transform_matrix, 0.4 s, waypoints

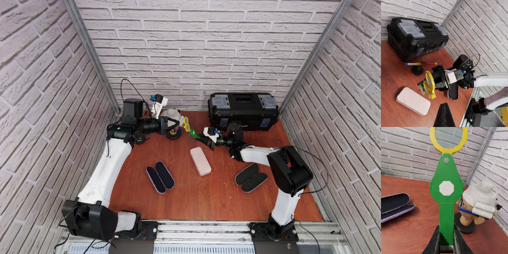R 382 27 195, 22 97 -11, 95 -18 26, 16. L 337 126 358, 42 -84 -35, -58 -54 60, 0. Camera -116 73 900, 62 -1 -78, 1 -100 2
right matrix: -0.230 0.948 0.218 0.382 0.163 -0.184 0.969 0.027 0.959 0.259 -0.113 0.195; gripper: 0.016
left matrix: 0.694 -0.585 0.420 0.337 0.052 -0.542 -0.839 0.126 0.718 0.604 -0.346 0.358; gripper: 0.000

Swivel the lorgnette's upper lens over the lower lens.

right matrix: -0.083 0.997 -0.004 0.307 -0.022 0.002 1.000 0.007 0.996 0.083 0.022 0.241; gripper: 0.000
left matrix: 0.638 -0.751 0.170 0.302 0.151 -0.094 -0.984 0.087 0.755 0.653 0.053 0.388
